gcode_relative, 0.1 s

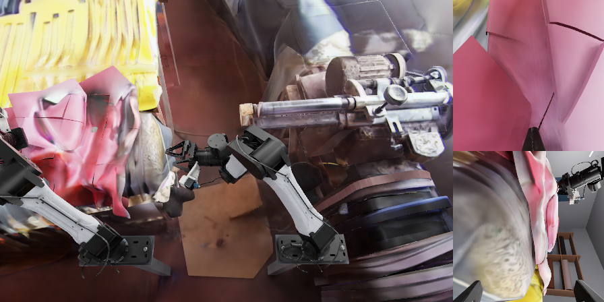R 305 150 8, 7 99 -14, 8 13 99, 84. L 338 660 63, 44 28 -85, 40 -91 -9, 0. Camera -123 -27 887, 46 -1 -89, -1 -100 1

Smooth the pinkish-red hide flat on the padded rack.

T1 G91 G1 X0.7 Y1.4 Z-1.6 A0.1 B-0.9 C0.8 S83.6
T2 G91 G1 X1.2 Y-2.9 Z-0.3 A-0.4 B0.0 C-0.2 S0.0
